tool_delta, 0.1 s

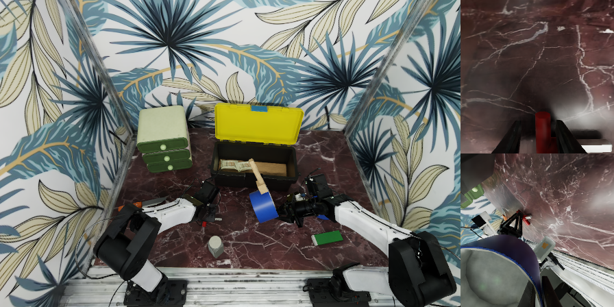R 168 781 329, -83 56 4, 42 67 -61, 5. L -96 885 378, 3 94 34, 99 1 -11, 35. Camera 904, 1 79 61, 100 -1 0

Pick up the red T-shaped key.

R500500500500500500495 L515501461499500500501
